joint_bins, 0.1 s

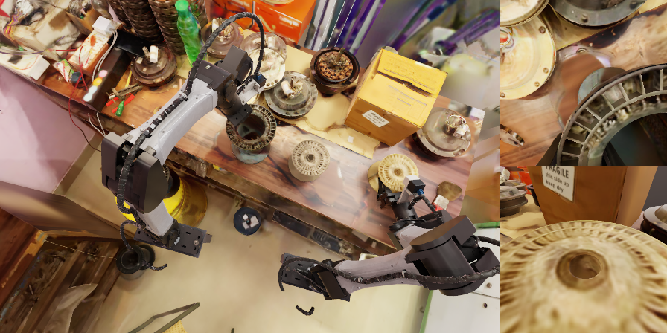R joints -49 122 37 48 -66 -33, 350 -401 29, 91 34 -24, 35 -93 0, 58. L joints -15 106 91 -61 4 17, 388 111 142, 23 -14 -96, -54 -84 -1, 35. Camera 48 -14 820, 27 7 -96, 26 -97 0

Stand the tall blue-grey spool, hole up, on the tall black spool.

128 128 128 128 128 128 47 128 128 131 125 128 128 0
